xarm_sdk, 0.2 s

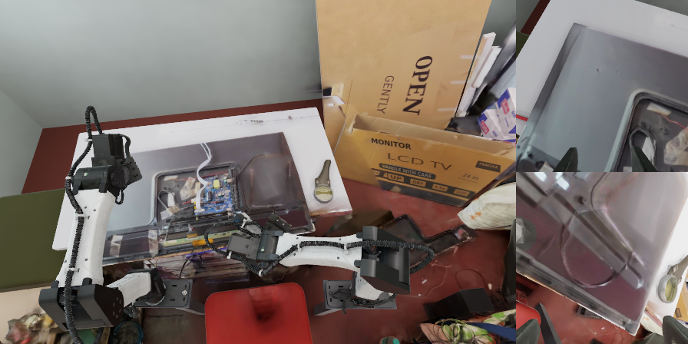R 170 -35 105, 63 -5 -77, 62 -57 54, 93. L 295 387 241, 49 34 -80, 50 -86 -6, 41. Camera -107 -21 985, 48 2 -88, 1 -100 -2
right.set_servo_cartesian([169.9, -35.0, 105.1, 145.1, -19.3, 60.3])
right.set_gripper_position(841)
left.set_servo_cartesian([295.2, 386.9, 241.1, -175.9, -36.4, 27.9])
left.set_gripper_position(366)

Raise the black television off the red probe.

right.set_servo_cartesian([152.6, -12.9, 96.6, 140.1, -23.6, 68.1])
right.set_gripper_position(849)
left.set_servo_cartesian([290.0, 400.4, 227.2, -182.8, -29.1, 35.3])
left.set_gripper_position(364)
